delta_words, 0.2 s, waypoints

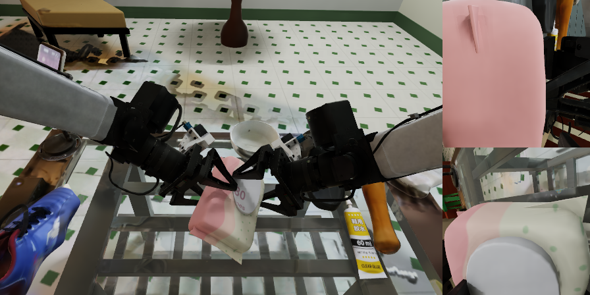R 67 416 328, -78 59 20, 57 81 -16, 81. L 6 401 302, 81 57 -13, 55 -82 -16, 77. Camera 480, 2 69 73, 100 -3 0

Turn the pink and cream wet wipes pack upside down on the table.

R right 2 down 2 near 2 tipnear 1 tipright 1 close 9 L right 5 down 14 near 3 tipnear 2 tipleft 1 close 15
